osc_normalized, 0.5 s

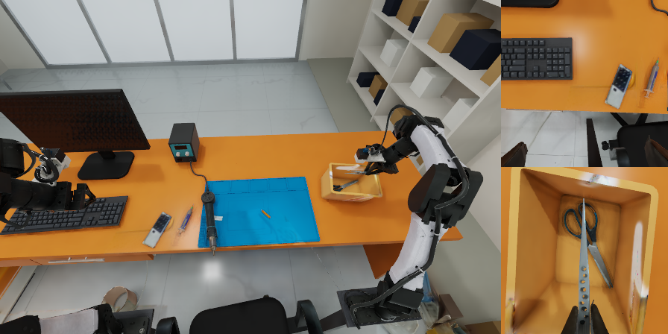R 414 -483 146, 12 36 -93, 99 -10 9, 8. L 268 441 312, 46 -1 -89, -1 -100 0, 92. Camera -78 -3 806, 64 -4 -76, -8 -100 -1

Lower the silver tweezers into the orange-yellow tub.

[0.000, 0.001, -0.110, -0.006, -0.007, 0.002, 1.00, 0.000, 0.000, 0.000, 0.000, 0.000, 0.000, -1.00]
